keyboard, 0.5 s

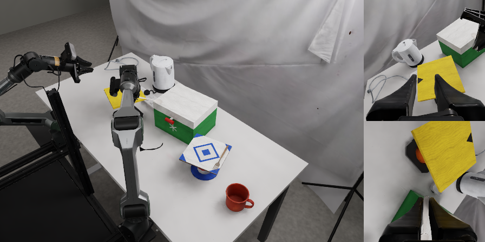R -212 788 1027, -6 87 49, 4 -49 87, 9. L -402 674 1081, 75 43 51, 36 38 -85, 26. Camera 1037, 0 68 74, 100 0 0

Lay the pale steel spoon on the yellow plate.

R> a52 f19 w27 i2 q10 l7 x9 L> x1
